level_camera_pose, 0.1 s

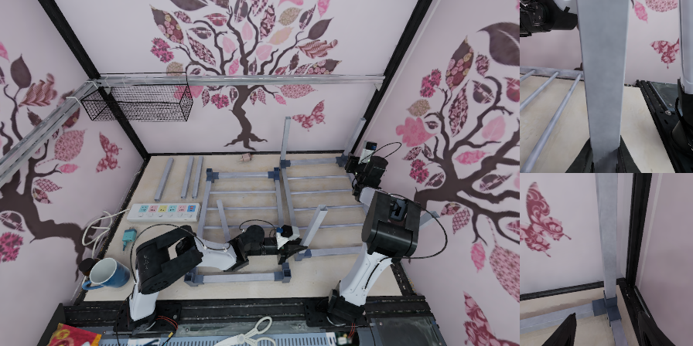R 416 615 611, 12 17 98, 99 5 -13, 57. L 142 671 242, 99 8 6, 7 -10 -99, 20. Camera 798, -1 77 64, 100 1 0
R604654403512517598599505487057 L535668310599508506507490401020

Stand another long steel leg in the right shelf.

R604654403512517598599505487058 L534669308600500506506499400000
